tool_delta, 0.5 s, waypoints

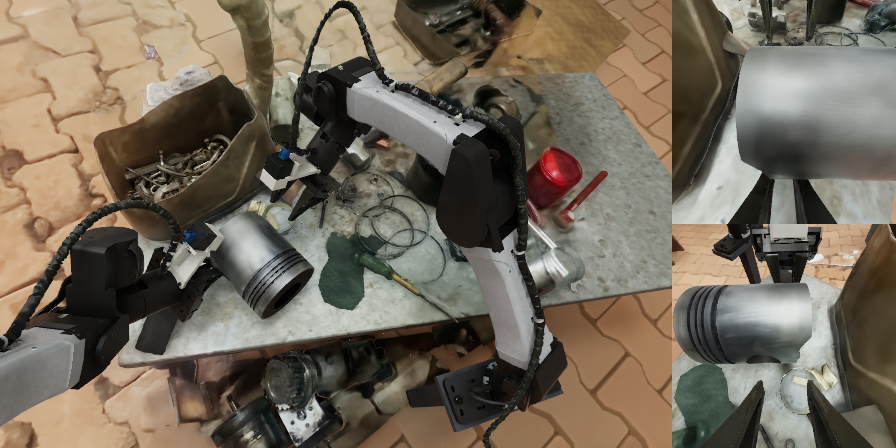R -21 526 320, -51 68 -53, -71 1 70, 45. L -130 571 217, 55 60 58, 72 0 -69, 21. Camera 623, 11 87 48, 99 -13 0

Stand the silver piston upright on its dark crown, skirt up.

R493500548500500500499 L499503500499501501479
